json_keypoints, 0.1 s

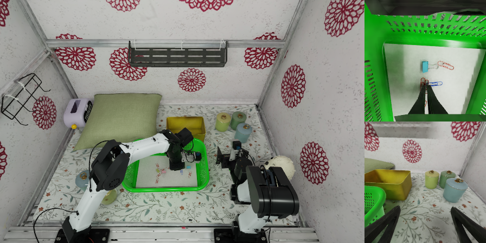R 352 -299 116, 98 8 -17, 8 -100 0, 93. L 303 -71 24, 1 -19 -98, -100 -6 0, 6. Camera -143 -77 861, 67 0 -75, 0 -100 1
{"right": {"points": [234.0, -308.0, 136.6, 347.5, -242.4, 116.0, 356.3, -355.4, 116.1]}, "left": {"points": [302.0, -48.1, 142.2, 290.0, -71.7, 24.4, 316.2, -70.0, 24.4]}}

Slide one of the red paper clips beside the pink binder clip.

{"right": {"points": [234.1, -307.9, 136.6, 347.6, -242.3, 116.0, 356.3, -355.3, 116.1]}, "left": {"points": [299.3, -44.5, 166.5, 289.9, -67.0, 48.6, 309.9, -65.5, 48.4]}}
